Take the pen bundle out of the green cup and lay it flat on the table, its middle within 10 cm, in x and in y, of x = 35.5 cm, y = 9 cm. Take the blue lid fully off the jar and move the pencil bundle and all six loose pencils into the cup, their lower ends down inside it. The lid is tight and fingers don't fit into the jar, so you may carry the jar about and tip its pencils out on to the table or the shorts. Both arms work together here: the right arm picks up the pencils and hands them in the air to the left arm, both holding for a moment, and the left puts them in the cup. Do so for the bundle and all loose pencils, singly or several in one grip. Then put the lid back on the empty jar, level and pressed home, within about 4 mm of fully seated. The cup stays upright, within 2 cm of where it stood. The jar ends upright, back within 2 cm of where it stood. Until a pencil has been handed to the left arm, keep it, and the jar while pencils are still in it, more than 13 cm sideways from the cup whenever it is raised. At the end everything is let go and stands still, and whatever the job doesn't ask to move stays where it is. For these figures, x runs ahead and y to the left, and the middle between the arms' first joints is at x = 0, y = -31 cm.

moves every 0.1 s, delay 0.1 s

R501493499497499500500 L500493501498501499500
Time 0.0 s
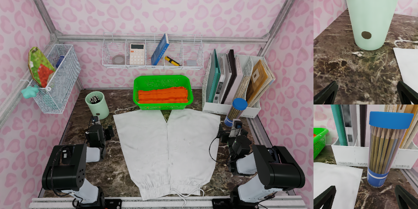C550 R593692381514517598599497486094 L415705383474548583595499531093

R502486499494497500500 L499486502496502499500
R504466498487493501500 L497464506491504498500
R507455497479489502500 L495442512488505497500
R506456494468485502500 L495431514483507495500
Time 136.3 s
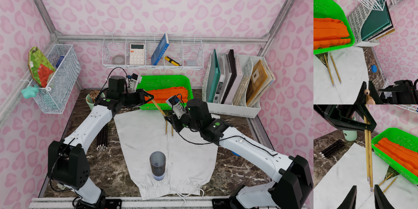C550 R509655370437549560570503572034 L491646389582537542553423464005

R511547513475532489512 L427469502510478525495
R507552516474534489507 L418471505510477527495
R509550517475536489511 L416484510507478528495
R512544516476537489508 L416498515504478528495
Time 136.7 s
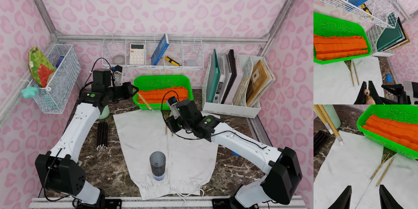C550 R509671375460571559588510547049 L468634394560546566576442472005

R512542515476537489511 L418504519502479528495
R512543512476537488507 L419505522502480527495
R513541507478534488508 L419505526501481526495
R514538503480530488505 L419505526501481526495
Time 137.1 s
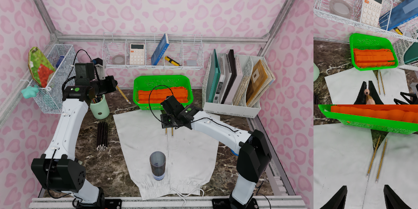C550 R509684382485586549599509514061 L443632402530553579592463490005

R515527498484523490500 L420502525502481525495
R515518497489518491500 L422500524502482525495
R515509496493512493500 L431497521502484523495
R512504497496508494500 L439495520503486520495
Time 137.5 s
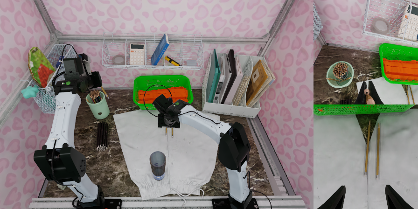C550 R510691381497592538600505496064 L420633411502555584598484509005

R510503498498505495500 L456495514503490516495
R508503499499503495500 L468494510502494512495
R508504499499502495500 L481494505502497509495
R508504499499502495500 L488494503502499506495
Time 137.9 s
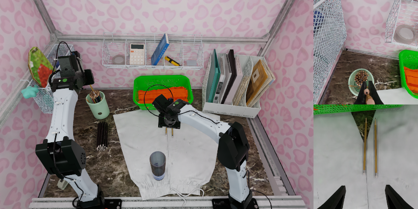C550 R511691381498593538600505494064 L410633415488553584598495517005

R508504499499502495500 L492496501501500504495
R508503499499502495500 L494498500500500503495
R507504499499502495500 L494499500500500503495
R508504499499502495500 L494499500
